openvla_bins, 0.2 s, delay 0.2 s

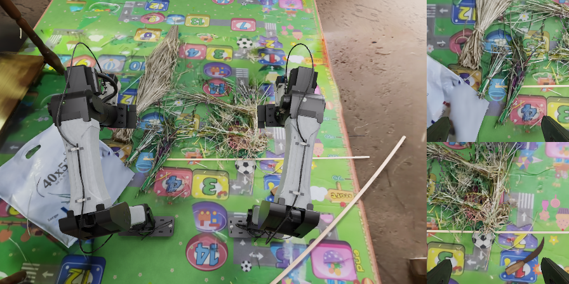R 198 -75 737, -2 1 100, 100 -3 2, 92. L -289 -74 712, 0 -1 100, 100 2 0, 92. Camera 915, 0 -47 -88

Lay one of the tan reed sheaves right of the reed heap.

123 120 148 130 117 110 233 128 128 128 128 128 128 255
